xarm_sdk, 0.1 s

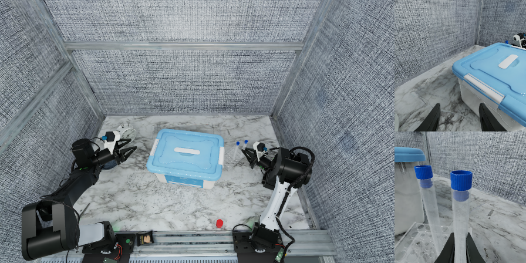R 401 -304 91, 70 71 -3, 71 -70 3, 13. L 349 236 220, 63 -76 -14, -77 -63 -3, 49. Camera -131 -53 877, 64 -1 -77, -1 -100 0
right.set_servo_cartesian([400.6, -304.0, 91.2, 135.1, -87.7, 90.5])
right.set_gripper_position(122)
left.set_servo_cartesian([348.8, 236.0, 219.9, -168.7, -81.6, -61.8])
left.set_gripper_position(454)

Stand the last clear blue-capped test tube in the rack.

right.set_servo_cartesian([399.7, -304.0, 86.5, 167.6, -87.7, 58.0])
right.set_gripper_position(316)
left.set_servo_cartesian([349.0, 236.0, 220.2, -169.1, -81.6, -61.5])
left.set_gripper_position(456)
